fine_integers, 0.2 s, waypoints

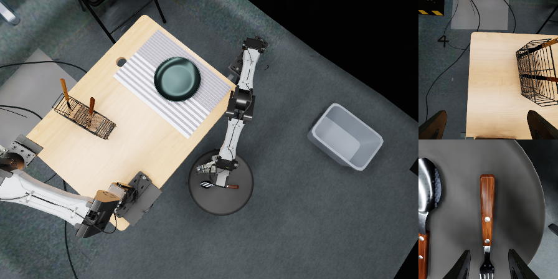R -207 70 477, 9 10 -99, 77 -63 1, 45. L 272 449 963, 48 1 -88, 3 -100 1, 92. Camera -208 137 1712, 10 -12 -99, -77 -64 0
-20729,6998,47741,-27900,-13195,-1937,4526,27179,44937,96308,30437,510,7743,9220

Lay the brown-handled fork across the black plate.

-20755,7059,46096,-27933,-13094,-1933,4404,27181,44936,96315,30436,509,7748,9220
